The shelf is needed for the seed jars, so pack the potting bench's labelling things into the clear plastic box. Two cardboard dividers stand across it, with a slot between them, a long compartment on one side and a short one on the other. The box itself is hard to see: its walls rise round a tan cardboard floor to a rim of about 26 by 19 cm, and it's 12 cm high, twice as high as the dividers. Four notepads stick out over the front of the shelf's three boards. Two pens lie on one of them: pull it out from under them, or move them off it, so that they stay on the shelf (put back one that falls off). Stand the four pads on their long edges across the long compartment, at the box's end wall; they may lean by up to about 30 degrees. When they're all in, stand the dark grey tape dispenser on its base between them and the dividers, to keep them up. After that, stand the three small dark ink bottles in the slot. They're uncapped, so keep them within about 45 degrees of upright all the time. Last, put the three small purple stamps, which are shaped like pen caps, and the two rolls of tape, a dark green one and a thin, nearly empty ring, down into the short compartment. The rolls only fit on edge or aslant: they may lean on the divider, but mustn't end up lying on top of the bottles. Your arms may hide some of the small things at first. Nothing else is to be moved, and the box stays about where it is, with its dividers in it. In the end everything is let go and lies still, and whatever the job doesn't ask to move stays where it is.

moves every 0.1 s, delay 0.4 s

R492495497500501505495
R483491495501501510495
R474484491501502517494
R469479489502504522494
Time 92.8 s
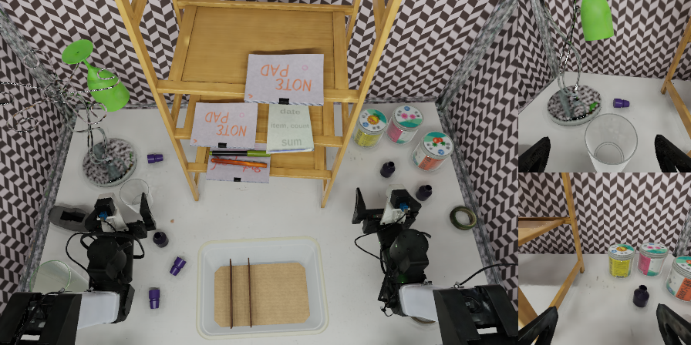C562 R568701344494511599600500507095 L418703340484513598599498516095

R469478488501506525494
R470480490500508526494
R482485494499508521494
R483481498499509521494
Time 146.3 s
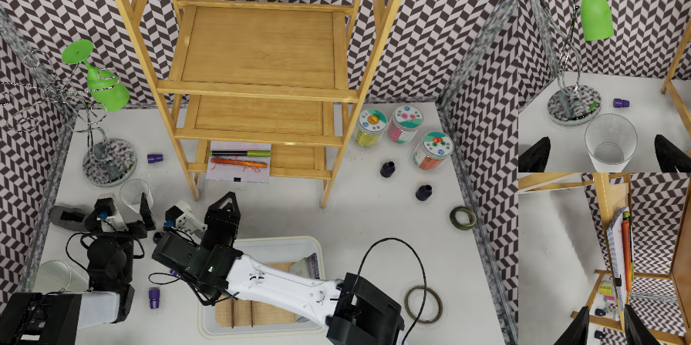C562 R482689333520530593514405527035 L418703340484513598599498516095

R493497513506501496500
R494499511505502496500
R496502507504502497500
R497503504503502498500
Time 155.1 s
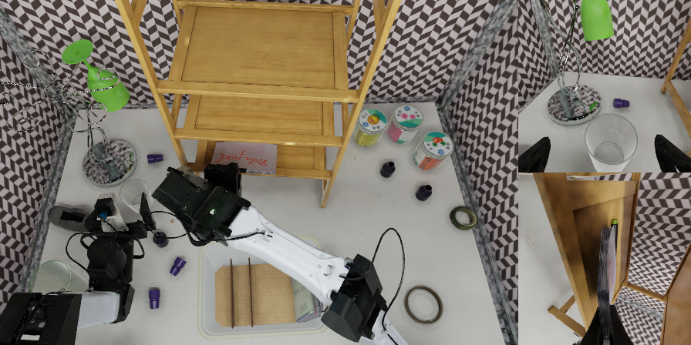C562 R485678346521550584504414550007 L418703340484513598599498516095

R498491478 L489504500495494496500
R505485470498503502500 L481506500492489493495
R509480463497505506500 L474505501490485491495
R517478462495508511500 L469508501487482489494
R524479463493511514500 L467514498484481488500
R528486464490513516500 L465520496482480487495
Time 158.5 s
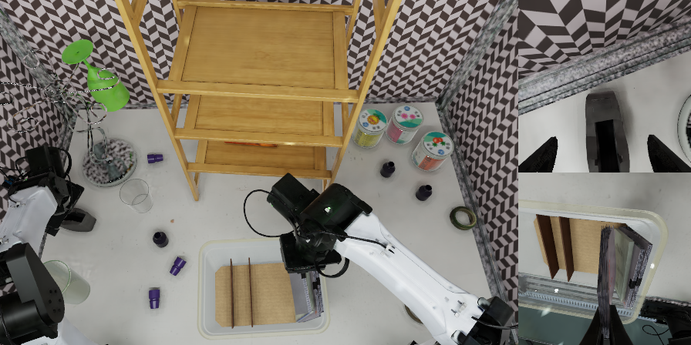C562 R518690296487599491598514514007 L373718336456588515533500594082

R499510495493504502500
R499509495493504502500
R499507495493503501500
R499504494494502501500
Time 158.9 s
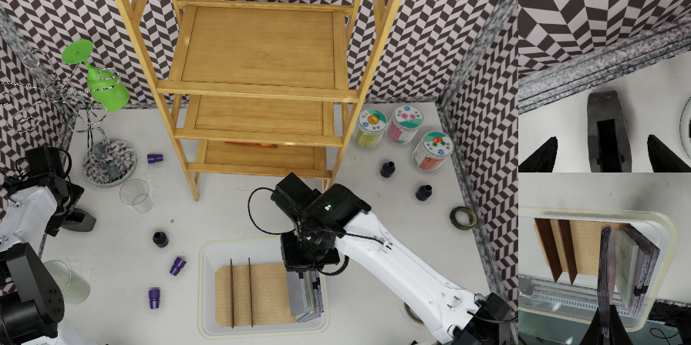C562 R518693296484598488598517510007 L373718336456588515533500594082

R499502494494502501500
R499502493494501500500
R500502493494501500500
R500502493494501500500
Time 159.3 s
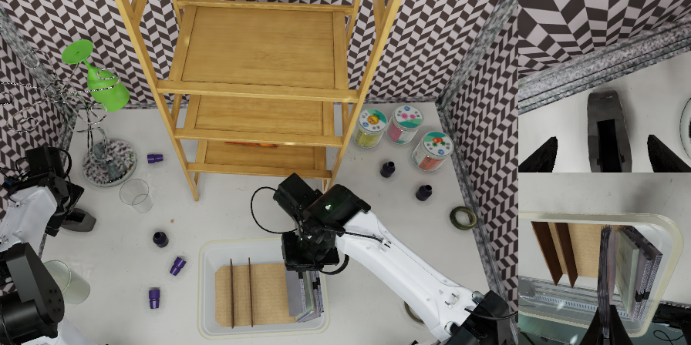C562 R518695297482598487598519508007 L372718336456588515533501594082

R501502493495501499500
R501503494496501499500
R501503496497501498500
R501503498
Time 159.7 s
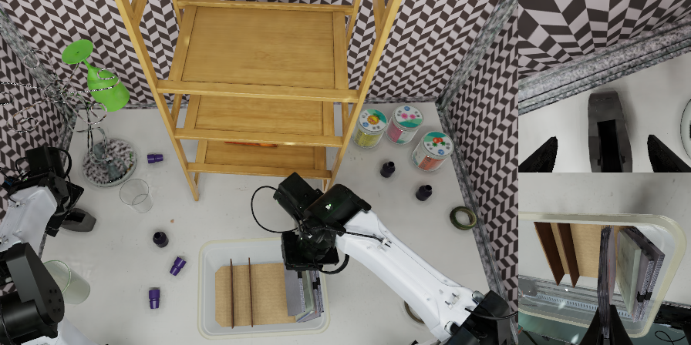C562 R517695296481597486598520507007 L372718336455588515533501595082

R501503499
R500503499
hold
hold
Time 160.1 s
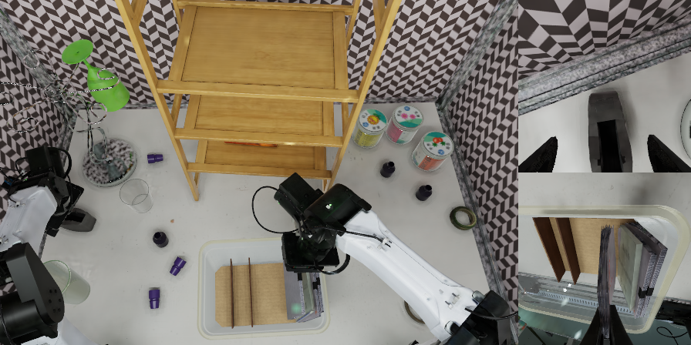C562 R518695295481597484598520505007 L372718336455588515533501595082

hold
R500508501500499500500 L507510500499497496500
R500516501 L514520499498494492500
R500520501 L519527499497492489500
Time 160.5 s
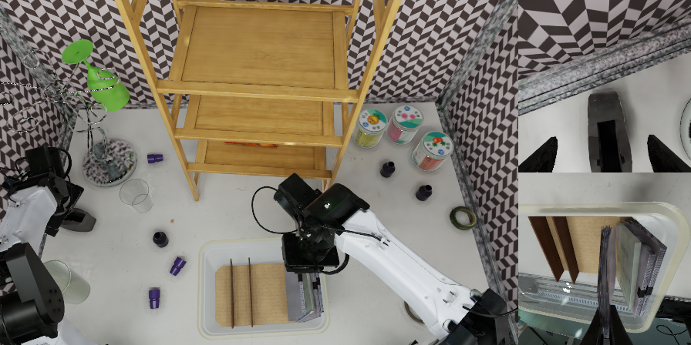C562 R518695295482597483598519505007 L372718336455588515533501595082

R498518503 L522529499497492487500
R496514505502499502500 L523524500498493487500
R495508505502499503500 L519514501499495490500
R496509505502499502500 L513512501499497493500
R497510504502499502500 L510512501499499495500
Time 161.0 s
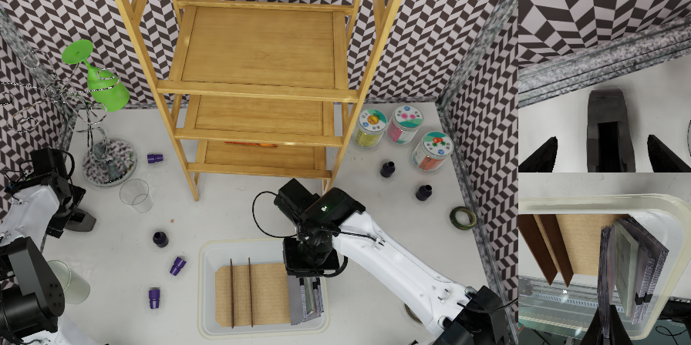C562 R519701294484597481598517504007 L374724335459591510526501597082

R498511504 L509514501499500496500
R498508503 L508513500499500496500
R499507503 L508511500499501497500
R500507503 L509509499499501497500
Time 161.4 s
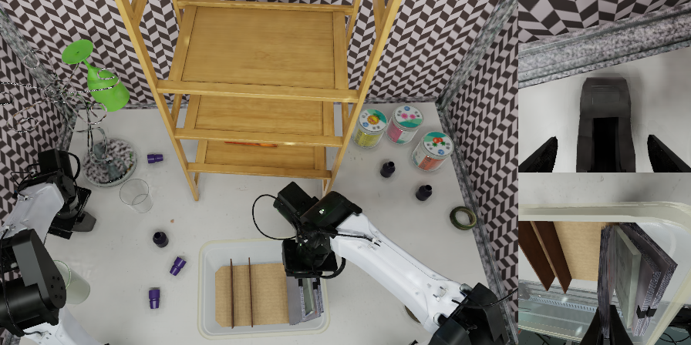C562 R519704294483597481598518504007 L376727335464593509521499598082

R501507503 L509509498498501497500
R502506503 L509509496497501497500
R503505502 L509509496497501497500
R502503502 L508508496498501497495
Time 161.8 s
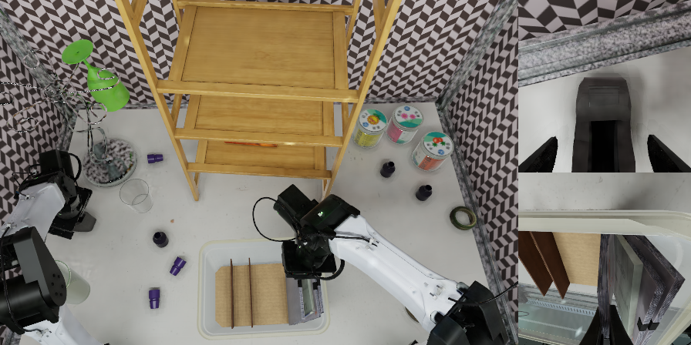C562 R519706294483597482598518504007 L376728336464593509521498598082

R501501502 L506506496498500497495
L503503497499500498494
L501501499499500499494
L500500500500500500494
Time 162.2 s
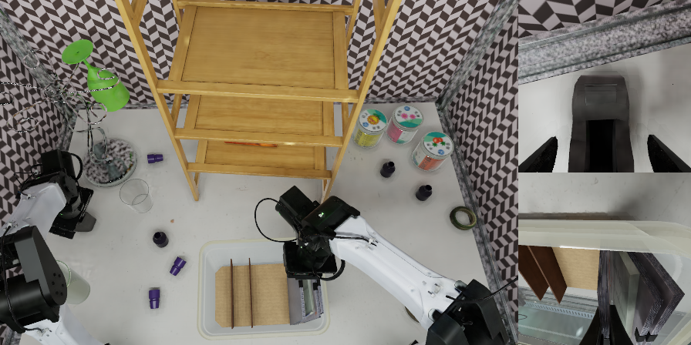C562 R520708294483597481598518504007 L377730336465593509522499598080

L500499500500500500494
L500499500500500500494
L500499500500500500494
L500499500500500500494
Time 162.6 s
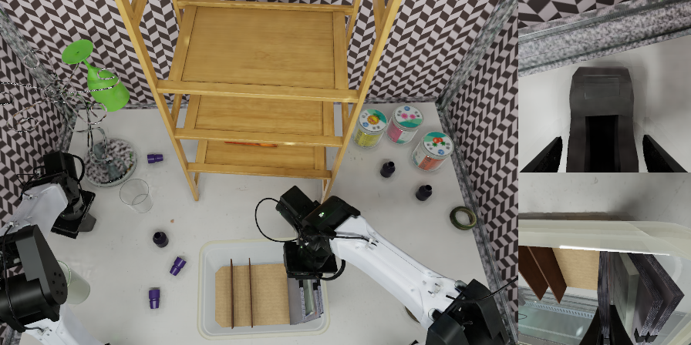C562 R520708294483597481598518504007 L378731336466594508522499598071

L500499500500500500494
L500499500500500500494
L500499501500500500494
L499499501500500500494
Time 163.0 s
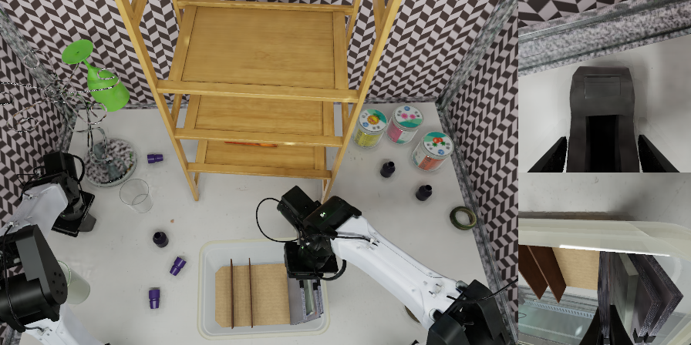C562 R520708294482597481598519505007 L378731336467594508522499598063

L499499501500500500494
L499499501501500500494
L499499501500500501494
L499499501500500501495
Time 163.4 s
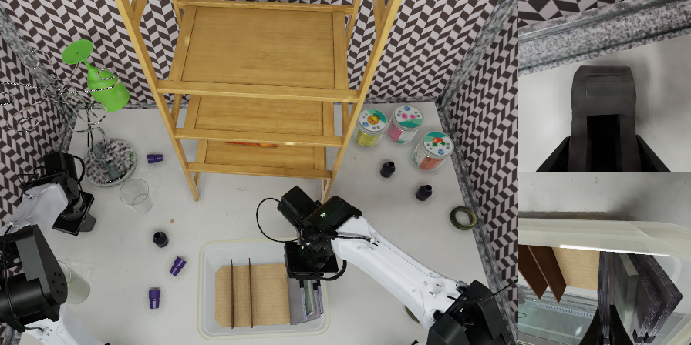C562 R520708294482597481598519505007 L378731335467594508522500598054

L499499501500500501495
L499499501500500501507
hold
hold
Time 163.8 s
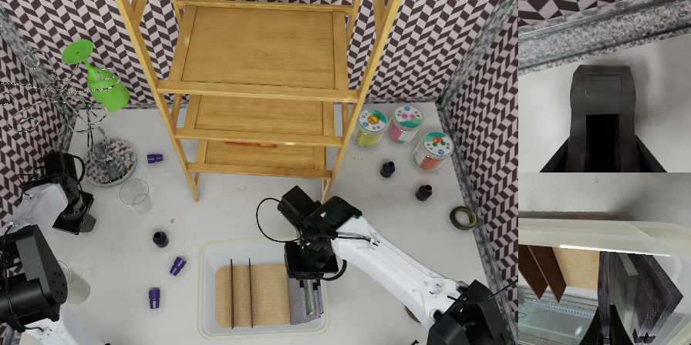C562 R520708294482597481598519505007 L379731335467594508522499598052

hold
hold
hold
hold
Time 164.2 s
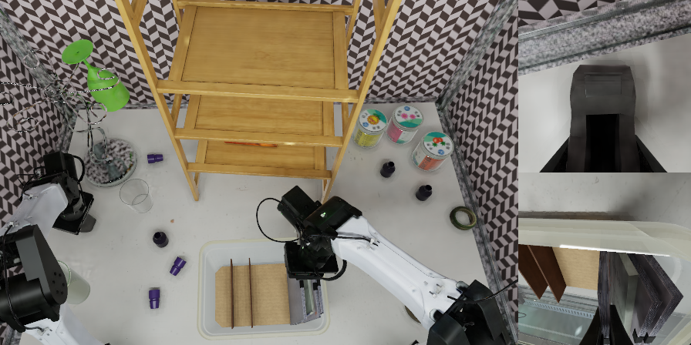C562 R520708294482597481598519505007 L379731335467594508522500598052

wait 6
R500500500500500500514 L500488500
R500500500500500500507 L502477500
R501494499 L513472494501503500500
R504488497 L524469488502506501500
R504488496 L522472488503506501500
R505479496 L527473483502507501500
R507470497 L529477481502508501500
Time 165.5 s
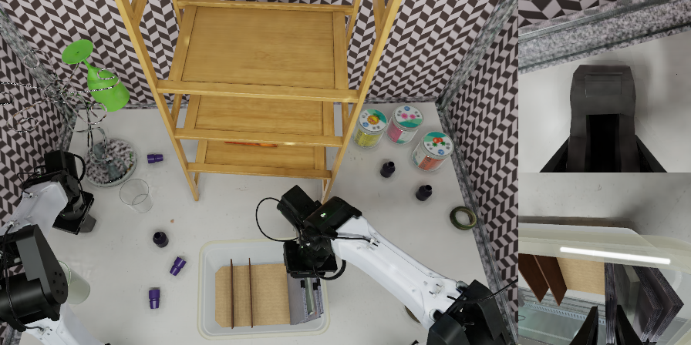C562 R519709296481597484598520506014 L380729335467594506523502597052

R508465497 L531480478501509501500
R515468499500500501500 L535478478501511501500
R522474500501500500500 L535476479502511501500
R527479501502499499500 L535476479502511501500
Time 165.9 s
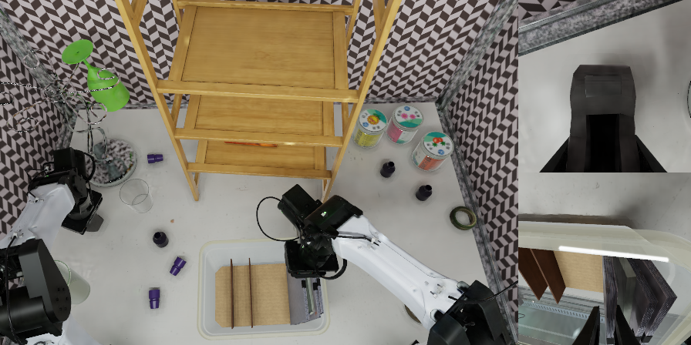C562 R520706296482597483598519506014 L389723333468594510530501595052

R520483500 L524481482501508501500
R522487503503498500500 L524482481501507501500
R525489506504497500500 L526483480501508501500
R531491510506497500500 L531481476501509501500
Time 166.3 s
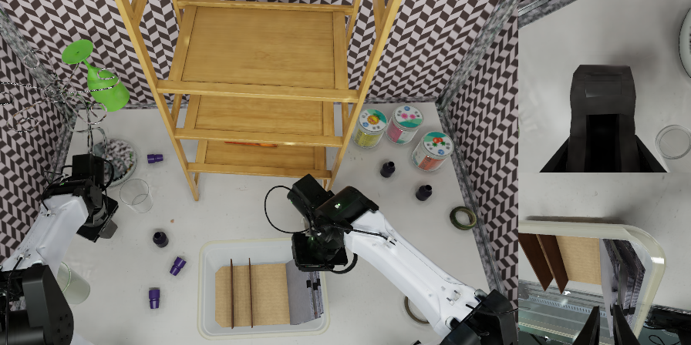C562 R525700298481597486598520506014 L402717328469594514543500590052

R526493505504497500500 L526482480501508500500
R526498506504496500500 L525482480501507500500
R527500510505495500500 L526484479500508500500
R532501514506496500500 L531482476500509500500
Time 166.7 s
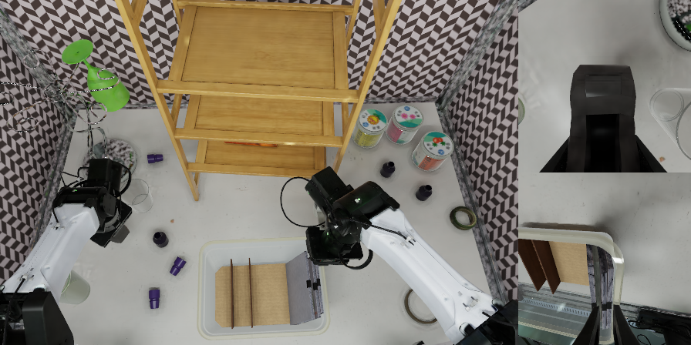C562 R532697302481598491598519508014 L412713324471594517553501585052

R525499511506496500500 L525484479501507500500
R523500515506495500508 L524484479501507500500
R523501519507494500508 L525483478501507500500
R527503524507494500506 L530481477501509500500
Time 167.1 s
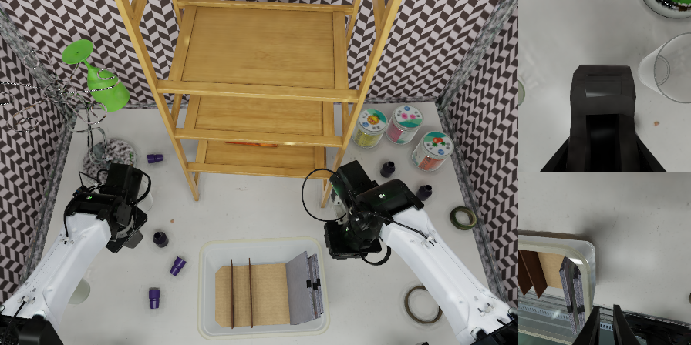C562 R542698306483598496598518511014 L422708320473594521562501578052

R522503520505495500500 L524482481502507500500
R519505523505494500514 L523480483502507499500
R519507527504494500513 L525479483503507499500
R522508534505494500507 L530477481503509499500
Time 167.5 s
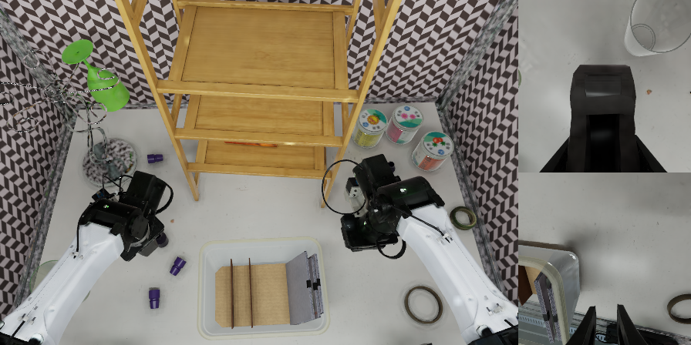C562 R551698312483599503598516515022 L433705314476594523571502570052

R517504530505495500500 L524480484503507499500
R515500534507494501514 L523481484503506499500
R515499536508494501514 L525482483503507499500
R519501542508494501508 L531481480502509499500
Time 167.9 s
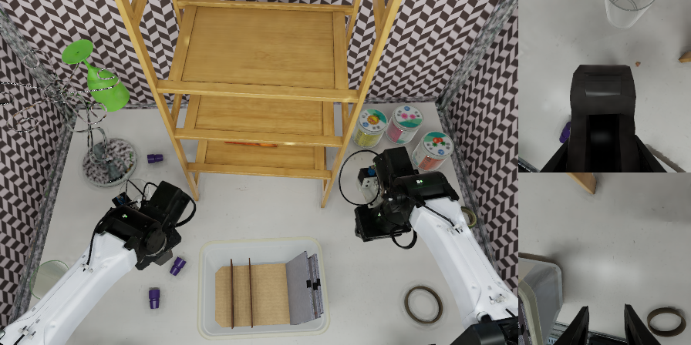C562 R558702320485599507597514519035 L444701309479594525579502561052

R515502534506495501500 L525484484502507499500
R514502534506494501509 L524489485502506499500
R514502536506494501509 L525494484501506500500
R518502542507494501505 L531495482501508501500
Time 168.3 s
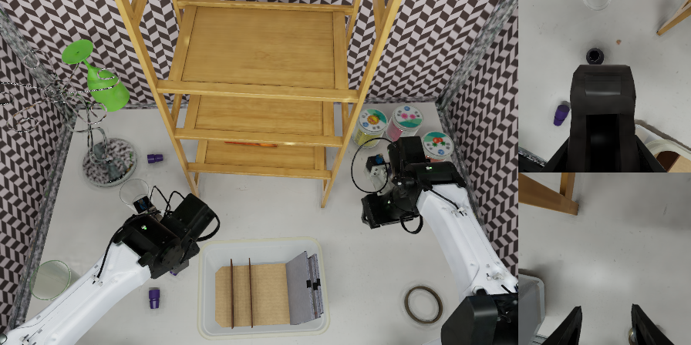C562 R565703330486598512596510524048 L455697304483594529586500552052

R513502535506495501500 L526494486501507500500
R513503534506495501500 L525495487501506500500
R513504535506495501500 L526497487501507500500
R517505542507495501500 L532498485502508500500
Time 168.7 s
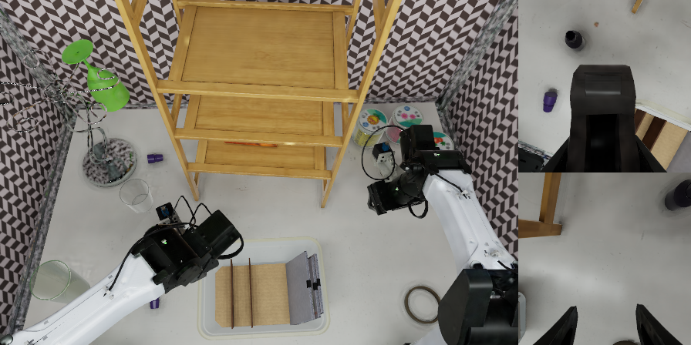C562 R571706340487598517595507529057 L466695299486594531591500542052

R514505534506496502500 L526499488501507500500
R513506534506495502500 L527501490502507499500
R512506535506495503500 L530503492502507499500
R514507542507494503500 L537506491502509498500
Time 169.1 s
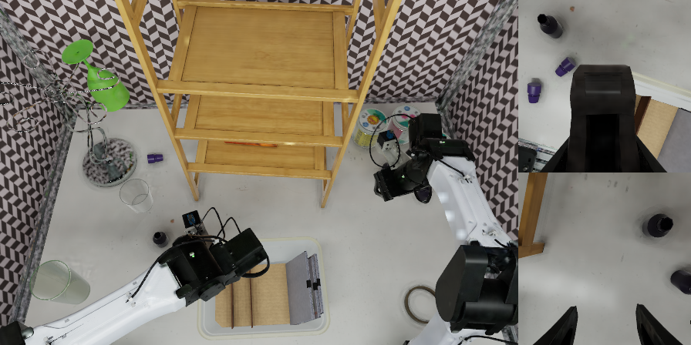C562 R577708350488597522594504534057 L476696294489594532595500532052

R509506531505496503500 L529504494502507498500
R507509527505496503500 L528507496502506497500
R504509525505496504500 L527509497502507497500
R506510529505496504500 L530511497502508498500
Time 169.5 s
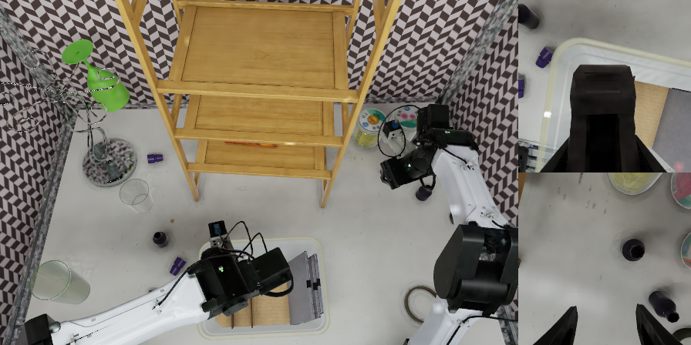C562 R583711360489596526593500537057 L486698290491594532597502522052

R505510525504497504500 L527509497501507498500
R501506517503498504500 L522507499501506497500
R497501509502498505500 L517505501501505497500
R495497507502499505500 L515505500501505497500
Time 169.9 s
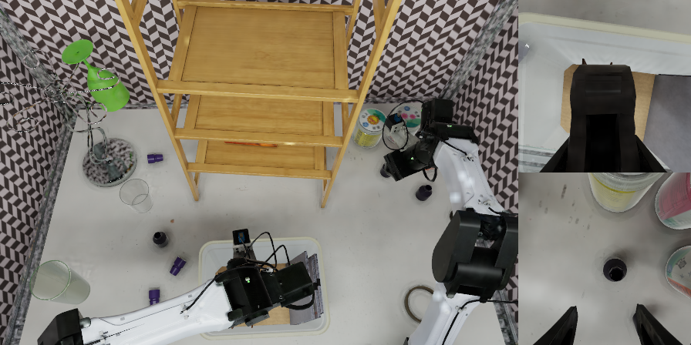C562 R586715367490595529591498540057 L495703288493594533599502516052

R495497507502499505500 L513506499501505498500
R495498507502500505500 L511505500501504498500
R495498506502500505500 L509504500501504498500
R496499505501500504500 L508504500501504499500
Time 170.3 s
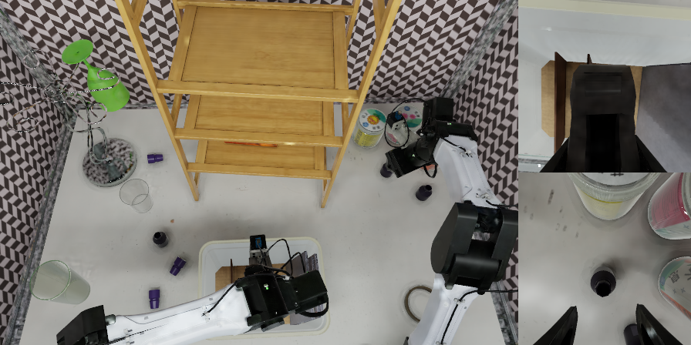C562 R588717370489595530591497542057 L500707287495594534599501511052

R497501502500500503500 L507505499500504499500
R498501501 L507506499500503500500
R499501499 L505503500
L503501500
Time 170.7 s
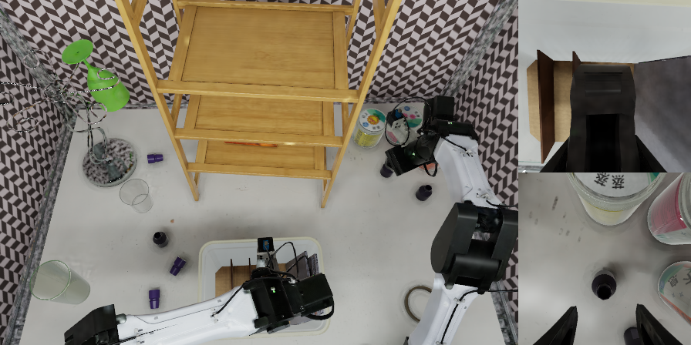C562 R587716371487594532591498542057 L504709287497594534600500509052

L502498500
R500501498 L502496501
R500501498 L502496501
L501496501
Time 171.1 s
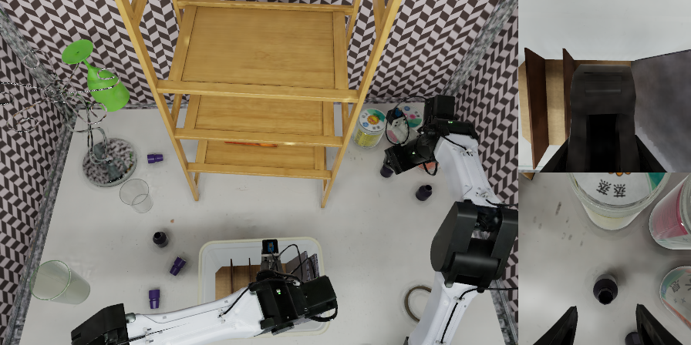C562 R586716372485593532590500543057 L505711287497594534600501507052

L501496500
L501496500
L500496500
L500496500
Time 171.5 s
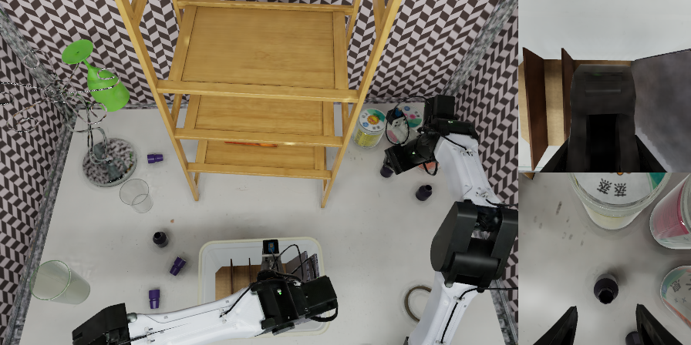C562 R586716372485594532590500543057 L505711287497594534600501507052

L500496500
L500497500
L500497500
L500497500
